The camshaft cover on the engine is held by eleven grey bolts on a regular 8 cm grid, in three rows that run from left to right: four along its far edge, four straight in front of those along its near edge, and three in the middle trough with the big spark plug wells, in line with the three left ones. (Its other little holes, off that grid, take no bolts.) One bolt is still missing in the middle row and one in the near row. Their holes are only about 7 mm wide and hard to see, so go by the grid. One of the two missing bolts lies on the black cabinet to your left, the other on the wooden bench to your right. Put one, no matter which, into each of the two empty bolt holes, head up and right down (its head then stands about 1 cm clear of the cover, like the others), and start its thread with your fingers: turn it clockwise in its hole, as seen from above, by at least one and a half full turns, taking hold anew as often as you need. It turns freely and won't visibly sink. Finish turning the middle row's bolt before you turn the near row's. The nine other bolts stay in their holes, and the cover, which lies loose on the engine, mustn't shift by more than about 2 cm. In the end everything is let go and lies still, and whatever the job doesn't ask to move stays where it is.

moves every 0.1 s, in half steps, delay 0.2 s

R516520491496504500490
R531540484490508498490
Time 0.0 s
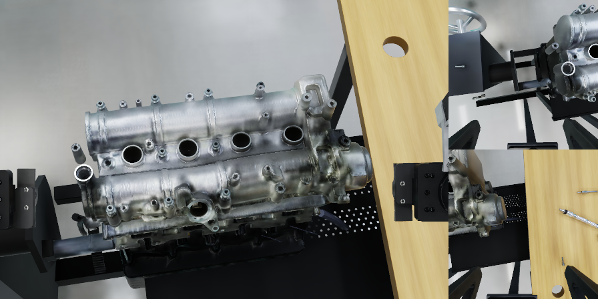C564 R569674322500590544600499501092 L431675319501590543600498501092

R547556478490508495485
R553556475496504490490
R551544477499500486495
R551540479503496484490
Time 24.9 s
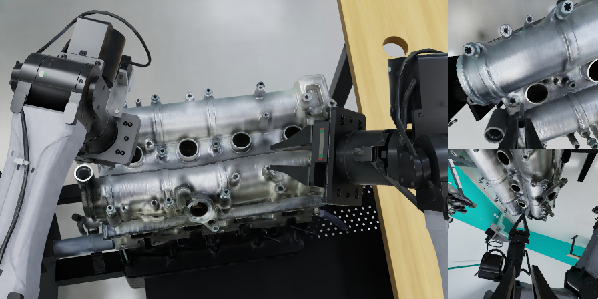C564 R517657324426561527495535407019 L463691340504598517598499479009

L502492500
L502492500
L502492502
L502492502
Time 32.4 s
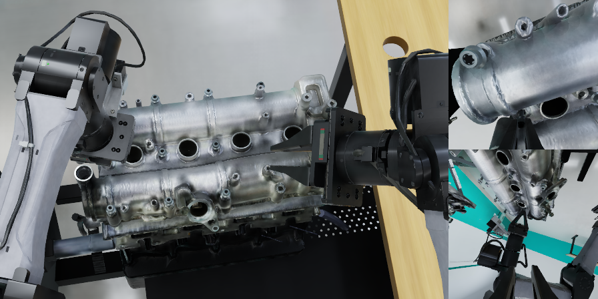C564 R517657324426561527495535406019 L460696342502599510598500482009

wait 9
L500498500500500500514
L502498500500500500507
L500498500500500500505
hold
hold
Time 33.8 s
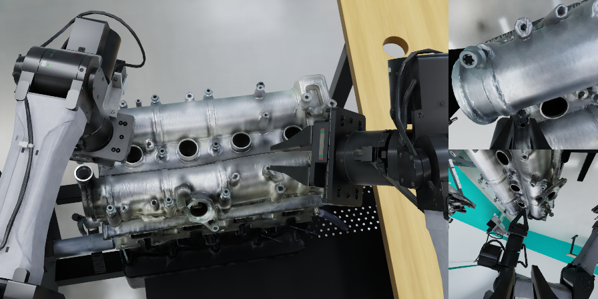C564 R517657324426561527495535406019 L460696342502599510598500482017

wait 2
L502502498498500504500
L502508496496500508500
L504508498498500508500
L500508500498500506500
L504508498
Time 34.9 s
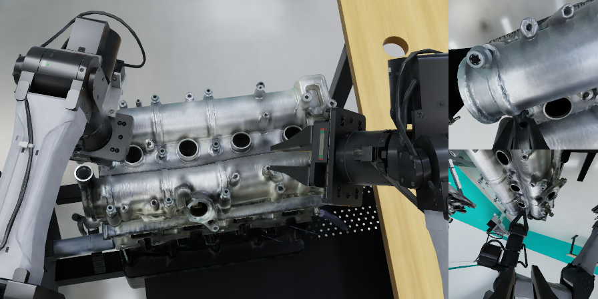C564 R517657324426561527495535406019 L459696342500599511598502482016

L502508498
L500508498
L500508498
L502504500
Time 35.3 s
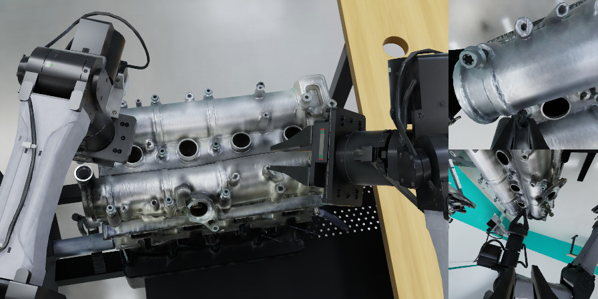C564 R517657324426561527495535406019 L460697342499599511598503481016

hold
hold
hold
hold
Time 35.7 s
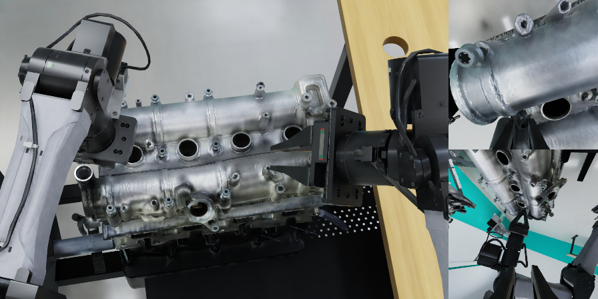C564 R517657324426561527495535406019 L460697341499599510598503482016

L502504502
L504506502
L504506502500500500492
L502506500498500500492
L500506500
L498506500
L500506500
L500504500
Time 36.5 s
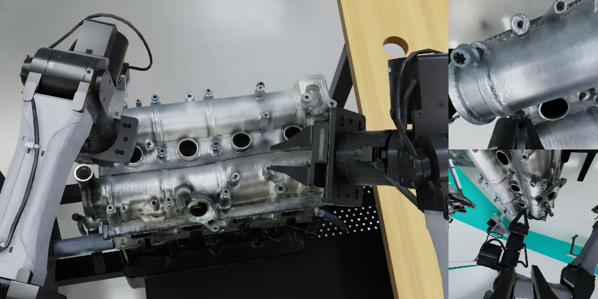C564 R517657324426561527495535406019 L460697341499599510598503482009

L500508500498516502500
L500512500498532504500
L500512500498578510500
L500512500497618514500
L498512498495648518500
L498512498495664520500
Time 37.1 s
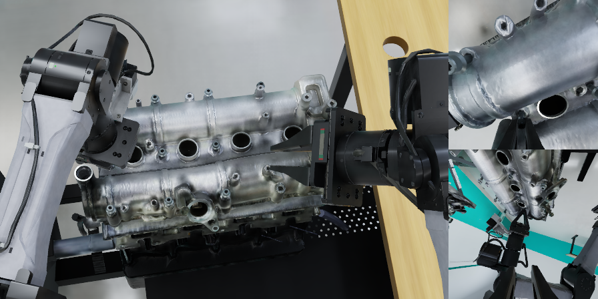C564 R517657324426561527495535406019 L460697341499599510593505465009

L498512500495672520500
L496512500495676520500
L496512500495676520500
L496512502495678520500
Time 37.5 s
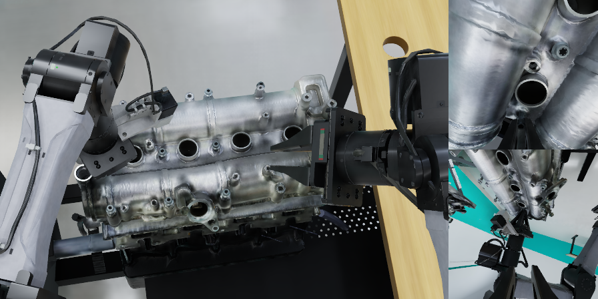C564 R517657324426561527495535406019 L460697341499600510545509411009

L496508502495648518500
L496504502497618514500
L498504504498576508509
L498504506498546506510
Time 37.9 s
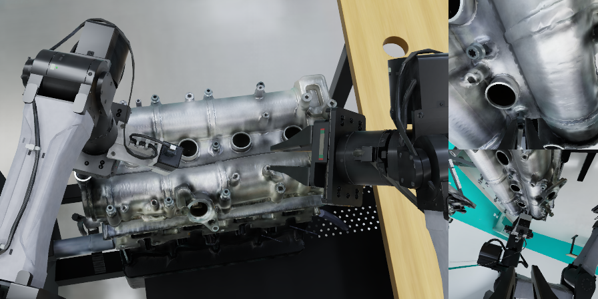C564 R517657324426561527495535406019 L460697341499600509471508405009

L498504506498526504507
L498504500498514502500
L498504500498510500500
L498504500498508500500
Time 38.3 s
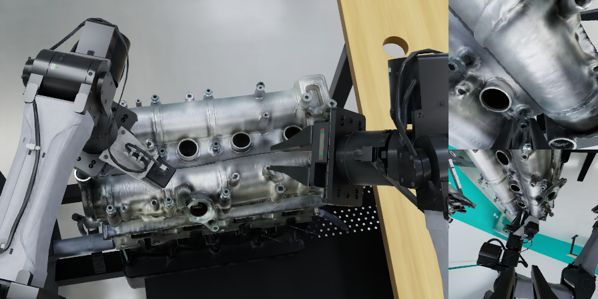C564 R517657324426561527495535406019 L460697342498599510450508414019

L500504500498460496500
L500504500500412490500
L500504500499372486500
L500504500501350482500
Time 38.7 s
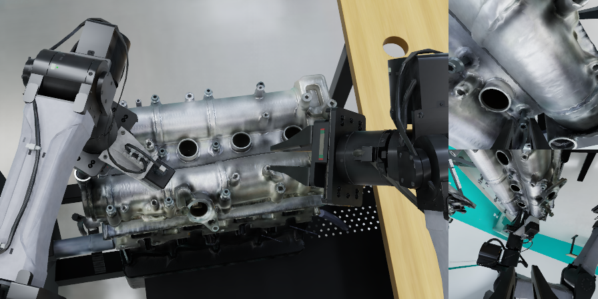C564 R517657324426561527495535406019 L459697342498599510453508412019

L500498498503338482500
L500494498505334482500
L500492498505330482500
L500492498505330482500
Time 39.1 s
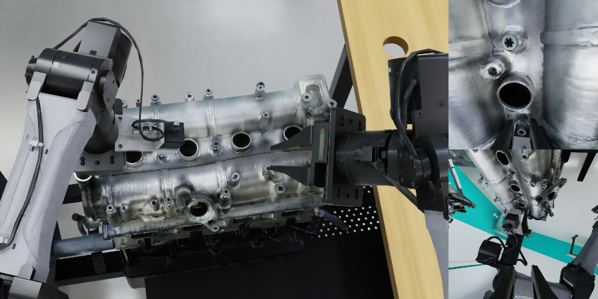C564 R517657324426561527495535406019 L460699342498600509517509402019

L498492498505328482500
L498492498505328482500
L498492500505328482500
L498492498505328482500
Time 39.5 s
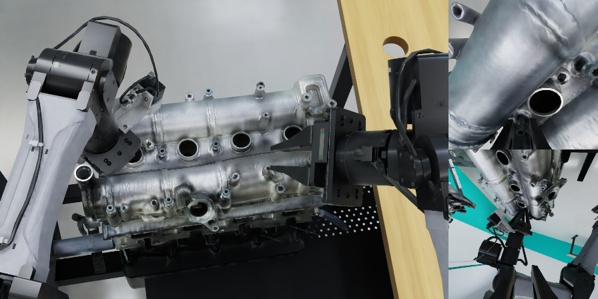C564 R517657324426561527495535406019 L460699342498600509582507443019

L498492498505328482500
L500492498505328480500
L500492498505328480500
L500492498505328480500
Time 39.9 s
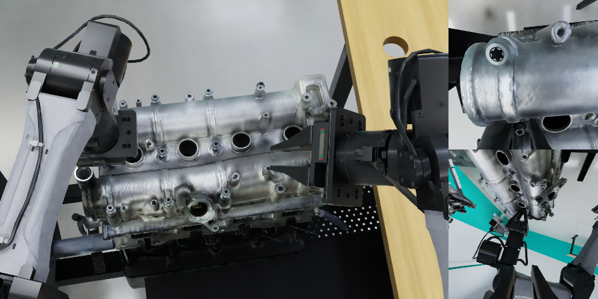C564 R517657324426561527495535406019 L460699342497600510598501518019

L500492498503328480500
L502492498505328480500
L502492496505328480500
L498492498503328482500
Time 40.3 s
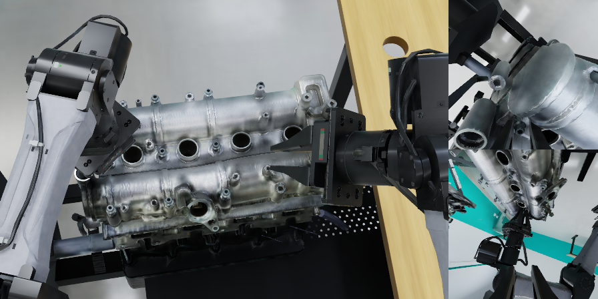C564 R517657324426561527495535406019 L461699342497600509557494582019

L494492498503372488500
L494492498502418494500
L494492498502454498500
L494492498502474498500
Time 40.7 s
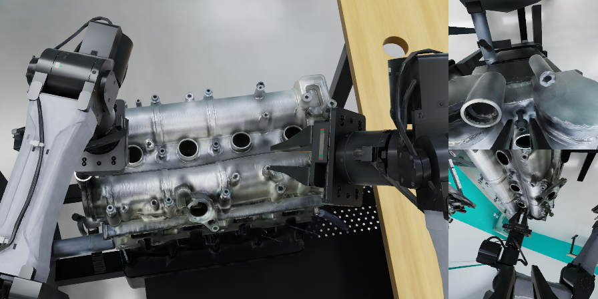C564 R517657324426561527495535406019 L461699342498600509491491599019

L494492498502482500500
L494492498502488500500
L494492498502492500500
L494492498
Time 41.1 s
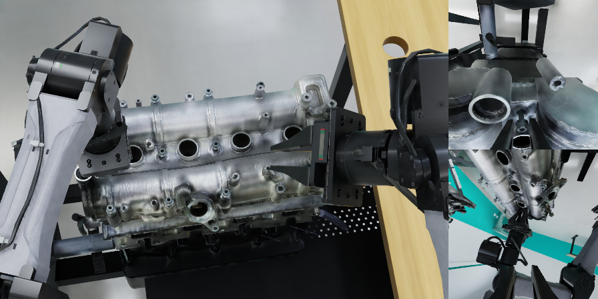C564 R517657324426561527495535406019 L461699342498600508478491597019

L496492498
L496494498
L496494498
L496494498
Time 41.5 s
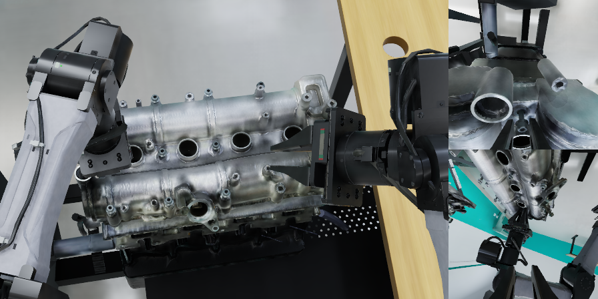C564 R517657324426561527495535406019 L461699342498600508475491596019

L496494498
L498494498
L500494498
L500494498
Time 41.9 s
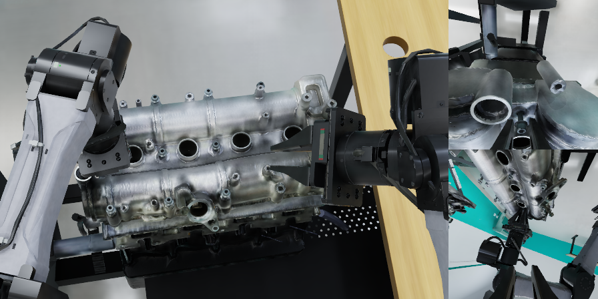C564 R517657324426561527495535406019 L461699343498600509474491596019

L500494498
L500494498
L500494498
L500494498
L500496498
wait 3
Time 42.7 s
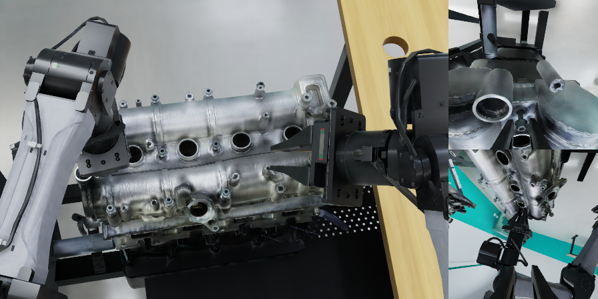C564 R517657324426561527495535406019 L461698342498600509474491596019

hold
L500502498498500500489
L500502498498500500489
L500500498498500500495
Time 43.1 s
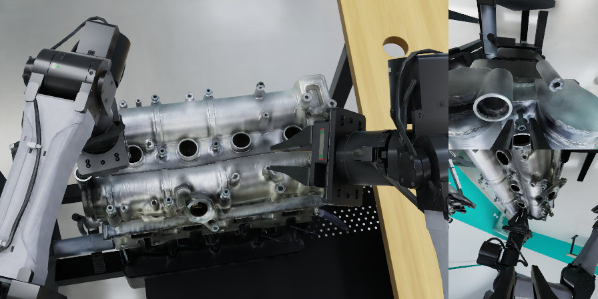C564 R517657324426561527495535406019 L461698342498600509475490596016

L500500498
hold
hold
L500506498498516502504
L500510498498534504500
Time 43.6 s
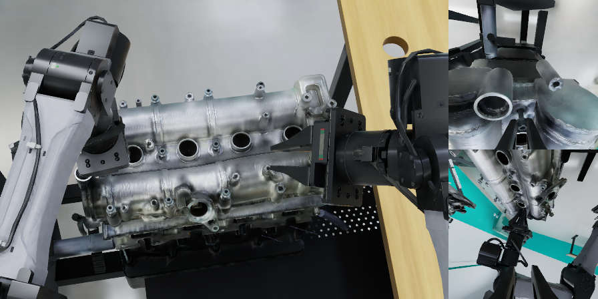C564 R517657324426561527495535406019 L461697342498600510475490596012

L500510500496578510500
L500510500497616514500
L500510500497644516500
L498510500497658518500
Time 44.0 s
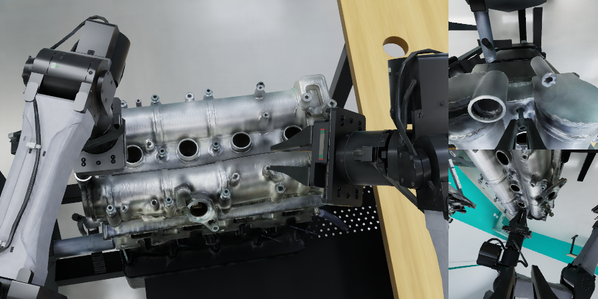C564 R517657324426561527495535406019 L461697342499600510496490599012

L498510502497666520500
L498510504499670520500
L498510504499672520500
L498510506499672520500
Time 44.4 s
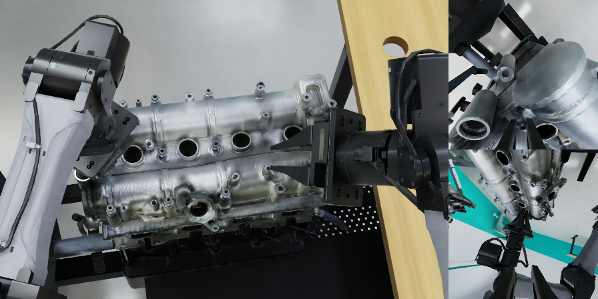C564 R517657324426561527495535406019 L461697341499600509564494577012

L500510506499674520500
L500510508499674520500
L500510508499674518500
L500510508499674518500
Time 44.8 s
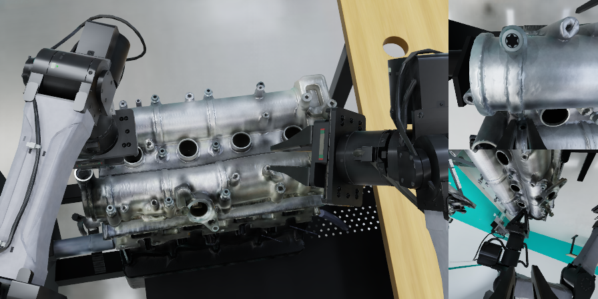C564 R517657324426561527495535406019 L461697341499600509600501505012

L502510508499676518500
L502510508499676518500
L502510508499676518500
L504510508499676518500
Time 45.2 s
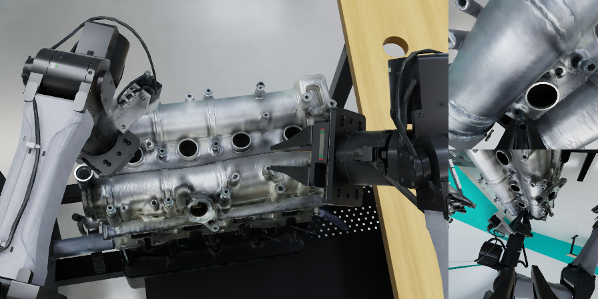C564 R517657324426561527495535406019 L460698340499600508578506438012

L504510508499676518500
L504510508499676516500
L506506508499646514500
L506502506498614510500
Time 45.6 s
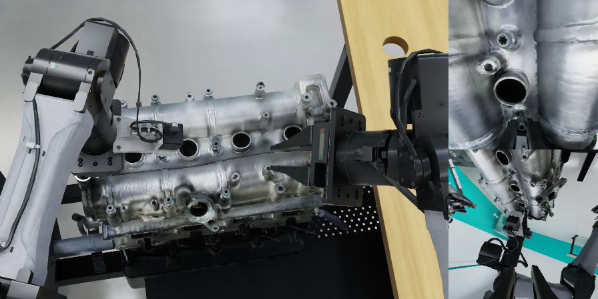C564 R517657324426561527495535406019 L459697341498600508496508400012

L506504506500572506514
L508504506500542502507
L508504506500522500500
L508504506500512498500
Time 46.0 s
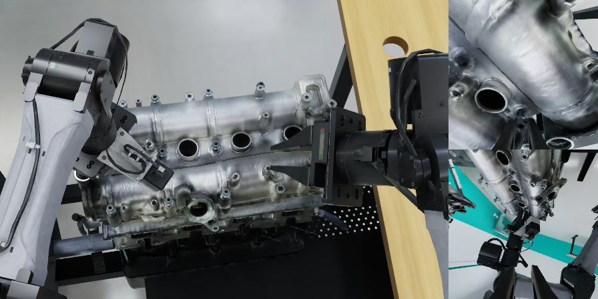C564 R517657324426561527495535406019 L459697341497600508446506416019

L508504506500508498500
L508504504
L508504504
L508504504502454492500
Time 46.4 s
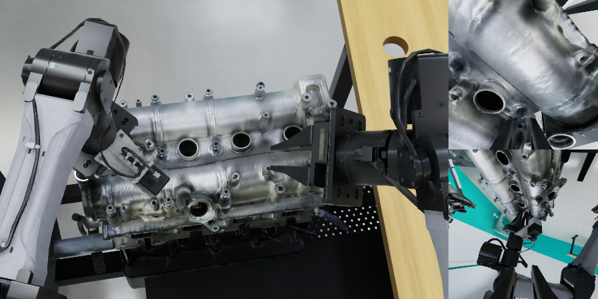C564 R517657324426561527495535406019 L459697341497600509441505420020

L508504504503408488500
L506504504503368484500
L506504504503348482500
L504504504503338482500
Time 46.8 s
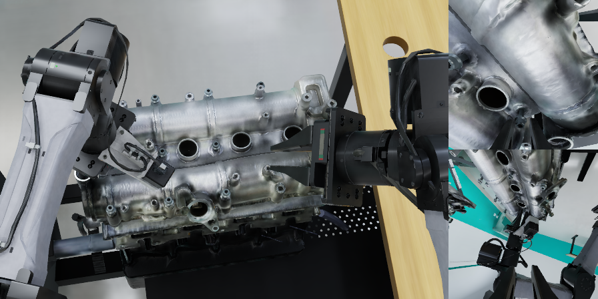C564 R517657324426561527495535406019 L459697341497600509459507409020

L506504504503332480500
L506506504503330480500
L506506504503328480500
L506506504503328480500
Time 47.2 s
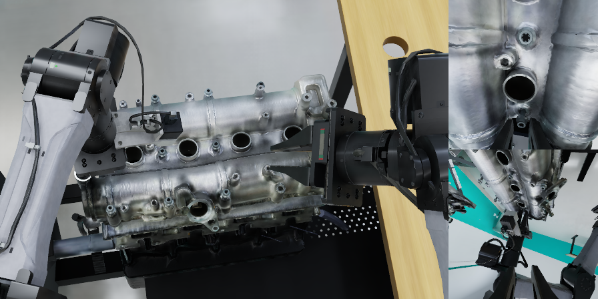C564 R517657324426561527495535406019 L459697341498600510531510405020

L504506504503326480500
L504506504503326480500
L504506502503326480500
L506506502503326480500
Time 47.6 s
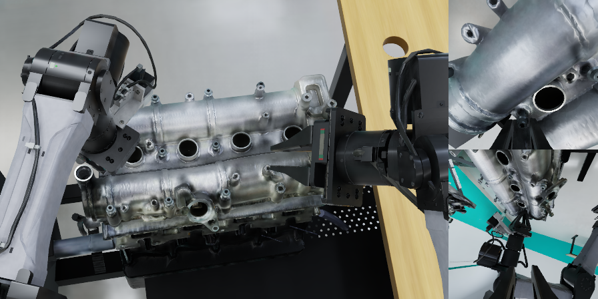C564 R517657324426561527495535406019 L460697341497599510590507456020

L506506502503328480500
L504506502503326480500
L504506502503326480500
L504506502503326480500
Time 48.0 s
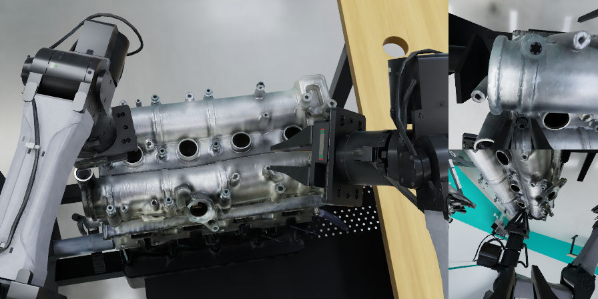C564 R517657324426561527495535406019 L460697342497599510594499534020

L504506502503328480500
L504506502503328480500
L504506502503328480500
L504506502501372484500
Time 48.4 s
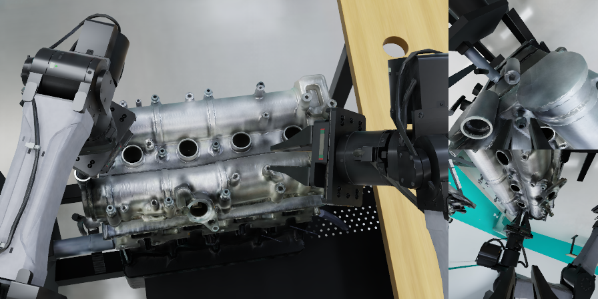C564 R517657324426561527495535406019 L460697342497599510540492591020

L504506502500418490500
L504506502500456494500
L504506500500474496500
L502506500498484496500
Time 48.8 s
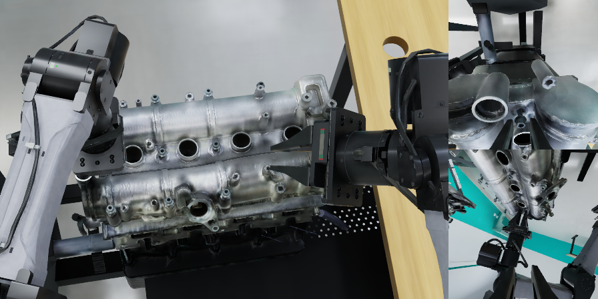C564 R517657324426561527495535406019 L460697342497599510484490598020

L502506502498490498500
L502506502498494498500
L504506500
L502506502
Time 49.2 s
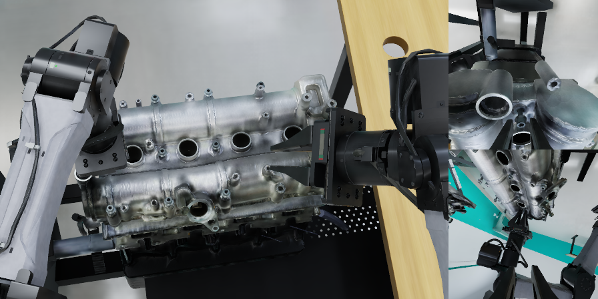C564 R517657324426561527495535406019 L460697342497600510476490597020

L500506502
L500506502
L500506502
L500506500
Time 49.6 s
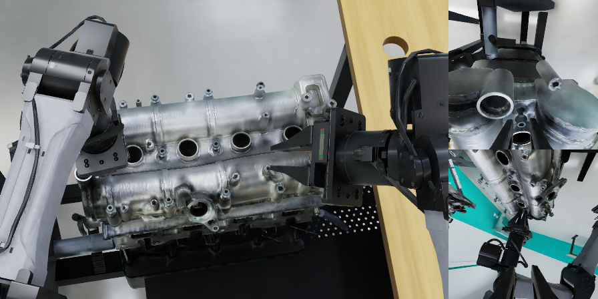C564 R517657324426561527495535406019 L460697342498600509475490596020

L500504500
hold
hold
L500502500500502500488
L500502500500500500488
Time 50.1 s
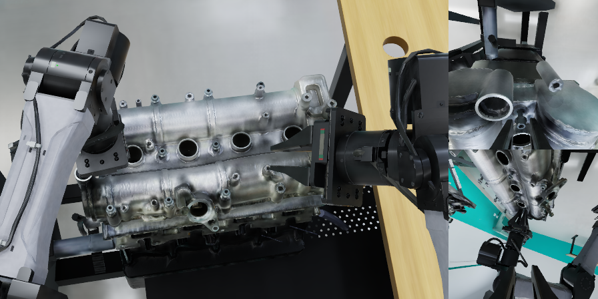C564 R517657324426561527495535406019 L460697342498600509475491596020

L500502500500500500495
hold
hold
hold
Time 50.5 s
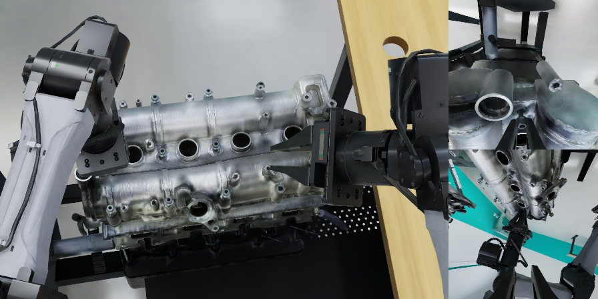C564 R517657324426561527495535406019 L460697342498600509475491596012

L500506500500518502505
L500508500500534504500
L500508500498580508500
L500508500499616512500
L498508500497646516500
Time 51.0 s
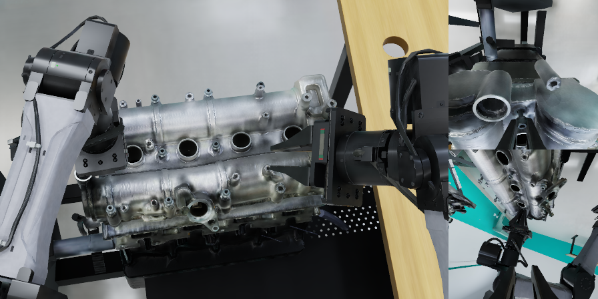C564 R517657324426561527495535406019 L460697342498600509484491598012

L500508502497660518500
L498508502497668518500
L496508504499670520500
L496508504499672520500
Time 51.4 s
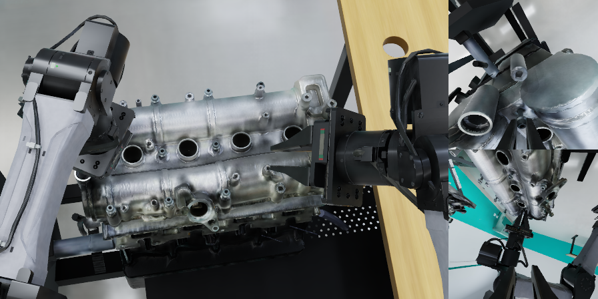C564 R517657324426561527495535406019 L461697341499600509547493588012

L496508506499674520500
L496508504499674520500
L498508504499676520500
L498508504497676520500
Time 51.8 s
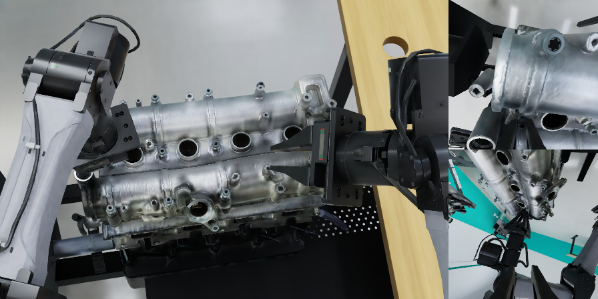C564 R517657324426561527495535406019 L461697341499600509597499526012

L498508504497676520500
L498508504499676520500
L498508506499676520500
L498510506497674520500
